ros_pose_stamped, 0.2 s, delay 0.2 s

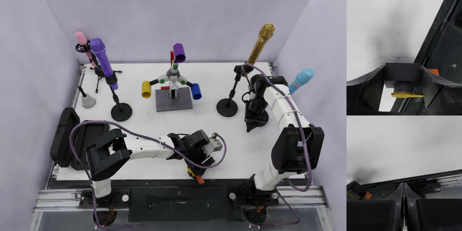R 250 -299 151, -1 0 -100, -23 -97 0, 0. L 118 -90 49, -1 -54 -84, -87 -40 27, 60. Camera -157 12 948, 51 1 -86, -1 -100 -1
right_pose: {position: {x: 0.2497, y: -0.2988, z: 0.1513}, orientation: {x: -0.993, y: 0.116, z: 0.004, w: 0.002}}
right_gripper: {position: 0.0000}
left_pose: {position: {x: 0.1183, y: -0.0896, z: 0.0494}, orientation: {x: 0.826, y: -0.488, z: 0.137, w: 0.246}}
left_gripper: {position: 0.0602}

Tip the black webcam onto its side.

right_pose: {position: {x: 0.2494, y: -0.2988, z: 0.1510}, orientation: {x: -0.993, y: 0.116, z: 0.004, w: 0.002}}
left_pose: {position: {x: 0.1405, y: -0.1271, z: 0.0877}, orientation: {x: 0.699, y: -0.553, z: 0.239, w: 0.385}}
left_gripper: {position: 0.0196}
